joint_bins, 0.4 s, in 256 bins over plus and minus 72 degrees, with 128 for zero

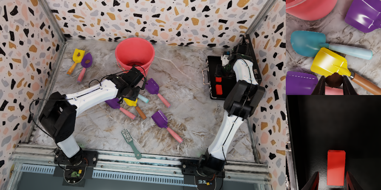R joints -15 138 118 -53 -4 -12, 522 -437 44, 32 0 -95, -5 -100 -1, 42. L joints -40 102 74 -43 -10 -18, 328 72 97, 38 -9 -92, -32 -95 -5, 23. Camera -90 -10 891, 46 2 -89, 8 -100 2

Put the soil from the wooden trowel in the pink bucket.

142 95 78 145 132 137 118 137 140 171 116 131 148 52
